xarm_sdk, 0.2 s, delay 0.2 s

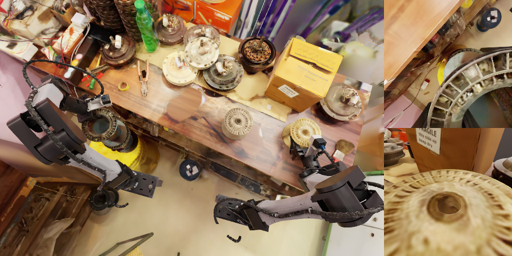R 350 -401 28, 91 34 -24, 35 -94 0, 58. L 229 453 36, 18 -19 -97, -82 -57 -3, 34. Camera 48 -14 820, 27 7 -96, 26 -97 0
right.set_servo_cartesian([350.2, -400.5, 28.5, 179.5, -76.1, 21.2])
right.set_gripper_position(531)
left.set_servo_cartesian([229.4, 453.1, 36.5, -177.9, -15.0, -55.9])
left.set_gripper_position(314)

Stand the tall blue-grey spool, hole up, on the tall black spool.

right.set_servo_cartesian([348.0, -399.5, 23.7, 180.8, -75.2, 19.5])
right.set_gripper_position(158)
left.set_servo_cartesian([228.8, 450.3, 12.1, -179.4, -15.1, -55.8])
left.set_gripper_position(0)
